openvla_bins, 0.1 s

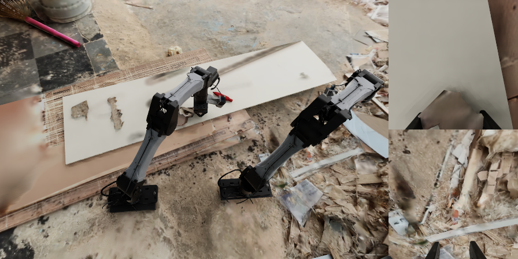R 541 -31 872, 0 48 88, 99 11 -6, 33. L 31 -97 1046, 1 47 88, -2 88 -47, 59. Camera 891, -1 -47 -88

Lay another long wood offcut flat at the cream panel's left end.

128 128 128 128 128 128 90 128 124 121 131 129 127 144
